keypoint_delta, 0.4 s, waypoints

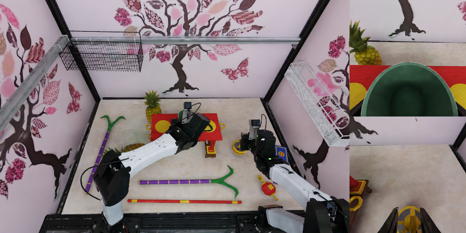R 351 729 483, 0 47 88, 100 -1 1, 31. L 55 652 511, -1 48 88, 100 -1 2, 91. Camera 880, 0 77 63, 100 0 0

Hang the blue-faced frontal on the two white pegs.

R501483467497503500506503499 L499458428508504496499505500
